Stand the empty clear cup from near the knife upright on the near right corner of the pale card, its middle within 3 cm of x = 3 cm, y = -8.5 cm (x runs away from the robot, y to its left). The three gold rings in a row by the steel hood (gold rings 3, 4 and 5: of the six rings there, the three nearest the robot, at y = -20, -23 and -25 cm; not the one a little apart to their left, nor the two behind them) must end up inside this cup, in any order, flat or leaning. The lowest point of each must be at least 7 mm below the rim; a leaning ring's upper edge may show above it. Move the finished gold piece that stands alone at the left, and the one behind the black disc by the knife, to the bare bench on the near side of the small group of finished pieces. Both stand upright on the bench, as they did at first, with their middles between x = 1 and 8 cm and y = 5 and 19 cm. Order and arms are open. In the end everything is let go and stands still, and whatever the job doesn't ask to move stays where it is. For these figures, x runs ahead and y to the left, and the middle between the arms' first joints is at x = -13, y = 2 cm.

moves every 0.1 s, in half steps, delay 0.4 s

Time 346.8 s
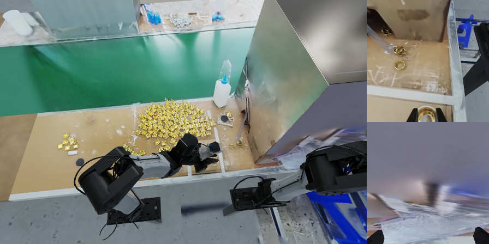C560 R642655316491555583600503509095 L531692319584552516520498402020

L498504500
L498504500
L500504498
hold
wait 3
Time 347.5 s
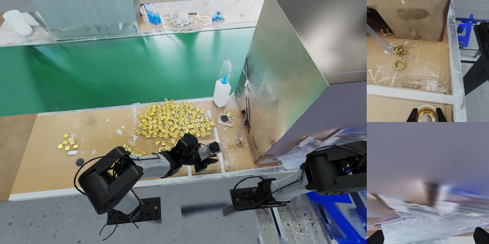C560 R642655316491555583600503509095 L531693319583553516520497402020

L504508502502498496500
L505516507507500493500
L504528504505500494500
L500534500500500500500
L498524500
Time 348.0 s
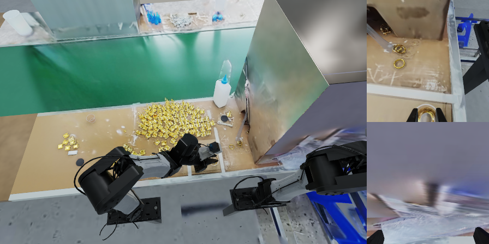C560 R642655316491555583600503509095 L531693319583553516520497402020

L500514502500500500500
L500512500
L498510500
L498508500
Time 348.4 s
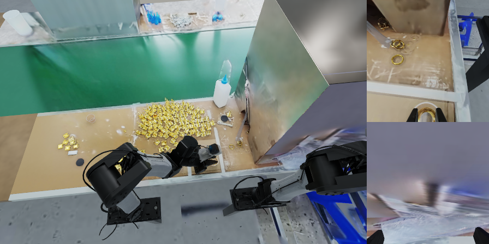C560 R642655316491555583600503509095 L531697319583553516520497402020

L498506500
L498506500
L498506500
L498506500
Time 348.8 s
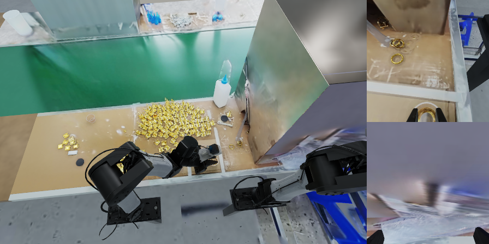C560 R642655316491555583600503509095 L531698319583553516520497402020

L498506500
hold
hold
hold
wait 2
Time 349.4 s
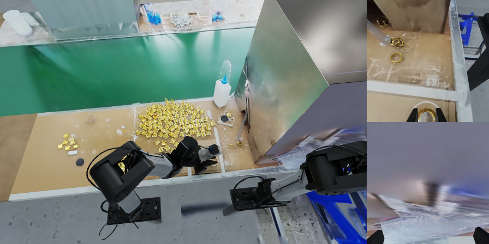C560 R642655316491555583600503509095 L531699319583553516520497402020

hold
L500500500500500500519
L500500500500500500519
L500502500500500500511
hold
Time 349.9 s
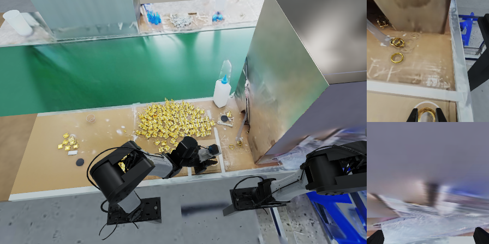C560 R642655316491555583600503509095 L531699319583553516520497402020

hold
hold
hold
hold
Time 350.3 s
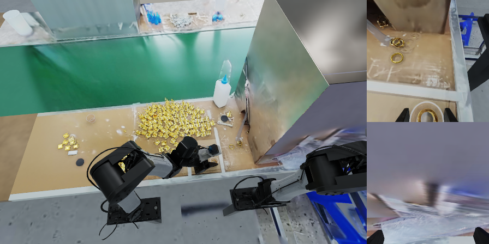C560 R642655316491555583600503509095 L531699319583553516520497402038

L503482508500500502500
L506464519500500504500
L522446557499500508500
L540428593501502510500
L551446626499504514500
L550488634491506523500
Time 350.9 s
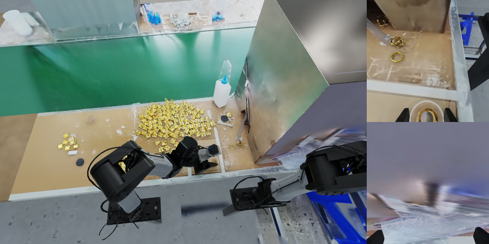C560 R642655316491555583600503509095 L530700319582555515520496402038

L542530631485506531500
L541540625482506532500
L543530623485508529500
L545522627487508527500
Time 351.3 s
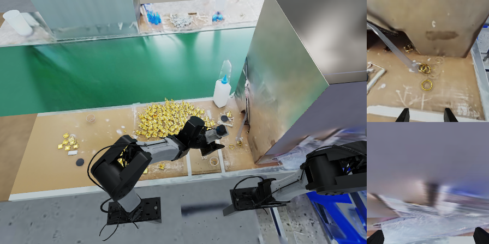C560 R642655316491555583600503509095 L540686342582554519522502402038

L538534611487508525500
L528548594485506527500
L513554552483506524500
L505548527484504520500
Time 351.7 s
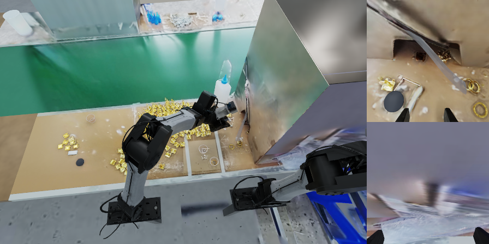C560 R642655316491555583600503509095 L550690368576563517521501402038

L492534499486504517500
L491518491489502513500
L491510491493500509500
L493506493495500508500
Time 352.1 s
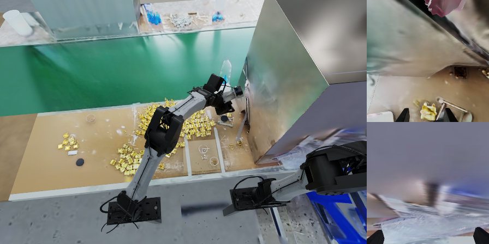C560 R642655316491555583600503509095 L556695384571569514518501402038

L494506495495500506500
L496504498
L496504500
L496506500
